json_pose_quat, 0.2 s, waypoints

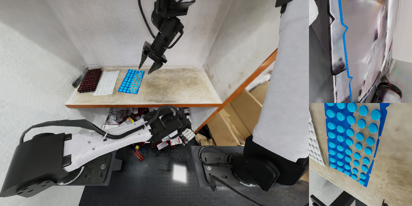R 357 46 455, -14 57 -81, 2 -82 -58, 43. L 340 -188 21, 84 -25 -49, 45 -18 87, 27. Camera 1 1 688, 58 1 -81, 0 -100 -1
{"right": {"position": [0.357, 0.046, 0.455], "rotation": [0.302, -0.951, -0.030, 0.066], "gripper": 0.043}, "left": {"position": [0.340, -0.188, 0.021], "rotation": [0.398, 0.703, 0.500, 0.312], "gripper": 0.027}}

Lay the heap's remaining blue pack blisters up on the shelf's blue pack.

{"right": {"position": [0.357, 0.047, 0.455], "rotation": [0.301, -0.951, -0.030, 0.066], "gripper": 0.042}, "left": {"position": [0.344, -0.192, 0.022], "rotation": [0.398, 0.705, 0.499, 0.309], "gripper": 0.028}}
